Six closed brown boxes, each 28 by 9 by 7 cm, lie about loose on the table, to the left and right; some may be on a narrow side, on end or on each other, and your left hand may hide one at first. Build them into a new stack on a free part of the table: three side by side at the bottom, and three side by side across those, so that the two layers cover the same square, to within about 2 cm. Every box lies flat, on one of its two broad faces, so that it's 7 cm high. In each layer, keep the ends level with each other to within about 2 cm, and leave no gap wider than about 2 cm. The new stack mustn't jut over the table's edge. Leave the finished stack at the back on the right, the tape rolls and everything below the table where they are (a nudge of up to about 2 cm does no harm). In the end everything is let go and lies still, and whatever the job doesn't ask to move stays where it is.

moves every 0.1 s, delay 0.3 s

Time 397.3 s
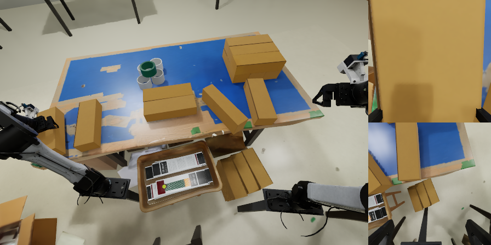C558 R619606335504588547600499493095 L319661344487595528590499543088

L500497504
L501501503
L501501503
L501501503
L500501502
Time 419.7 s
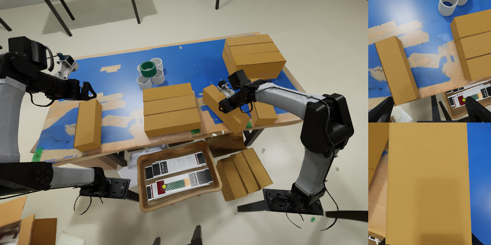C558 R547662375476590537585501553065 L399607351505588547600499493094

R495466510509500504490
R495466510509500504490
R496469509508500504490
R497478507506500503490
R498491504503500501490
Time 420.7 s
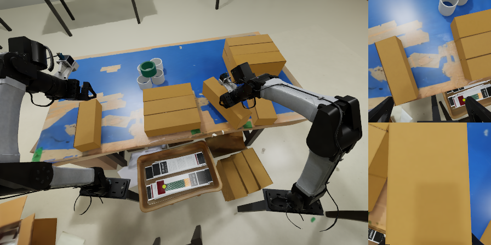C558 R546652377473586543585500553065 L398607351505588547600499493094

R500507500
R500507500
R500507500
R500507499
R500507499
R500507499
R500506499
R500504499
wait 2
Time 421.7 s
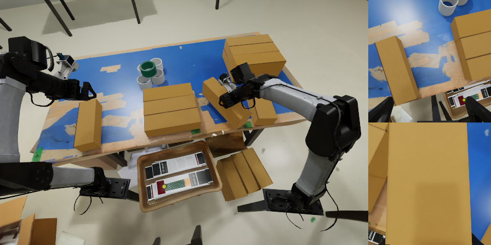C558 R546653377473587542585500553065 L398607351505588547600499493094

hold
R499492496498501501490
R497484493495502502490
R482470494493504508490
R467456497493507515490
R456456501493508520490
R453465498492508521490
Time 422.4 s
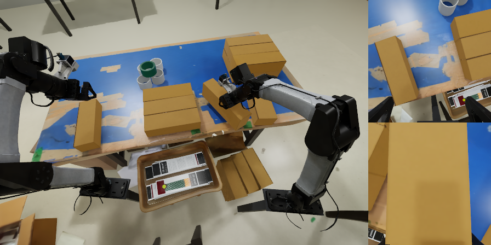C558 R544650377473587540586503552065 L398607351505588547600499493094

R458478497490507520490
R459486497489507519490
R457487499489507520490
R460483500491507520490
R456480501493507521490
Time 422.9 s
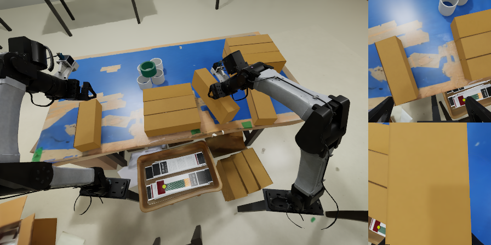C558 R528640378459582539587522545065 L398607351505588547600499493094

R453477503494507523490
R455476506496506522490
R453476508496506523490
R451476508495507524490
R456476508496506523490
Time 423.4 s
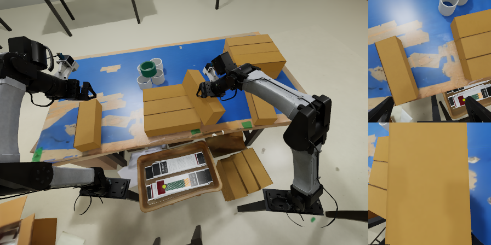C558 R513640378447578535584542534065 L398607351505588547600499493094

R453476508497506524490
R450476507497506525490
R455474509498505523490
R452474509498505525490
R450473509498505526490
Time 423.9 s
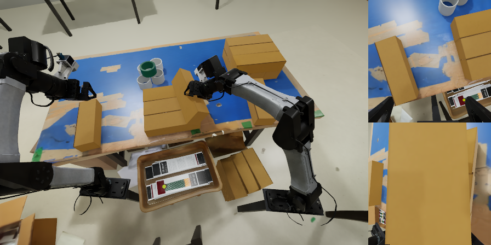C558 R499641379436569534577560522065 L398607351505588547600499493094

R456472510499505524490
R458473509499504523490
R462473507500503521490
R466472508501503520490
R470471508502503518490
